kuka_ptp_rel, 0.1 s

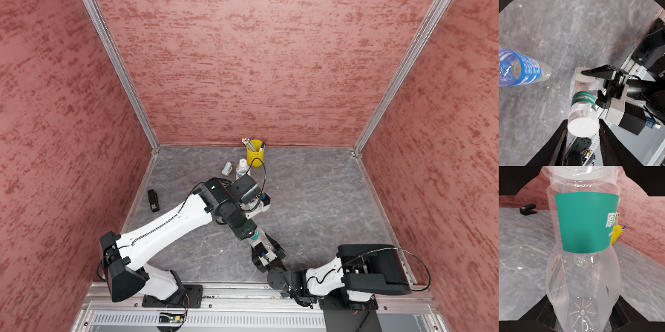R joints 86 96 19 54 57 0, 166 1 96, 87 44 -19, 48 -81 34, 57. L joints -51 83 83 -74 10 1, 161 51 212, 4 -33 -94, -82 -55 16, 39. Camera -118 51 875, 64 -1 -77, 1 -100 2

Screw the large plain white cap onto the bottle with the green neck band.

R: PTP_REL {A1 -0.04, A2 0.02, A3 -0.10, A4 0.30, A5 -0.14, A6 -0.17}
R: GRIP(16.5)
L: PTP_REL {A1 -0.04, A2 -0.21, A3 -0.23, A4 0.18, A5 -0.19, A6 -0.03}
L: GRIP(50.8)
